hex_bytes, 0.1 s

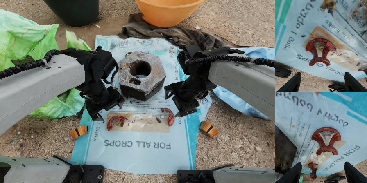R 124 474 190, -25 96 -7, 37 3 -93, 75. L -112 474 165, 16 97 -19, 81 -2 58, 75. Camera 571, -2 88 47, 100 2 0

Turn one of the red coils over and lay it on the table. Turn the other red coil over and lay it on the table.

7F481C85E7E87FA80336D7EB7EB8688067DF7EF35F
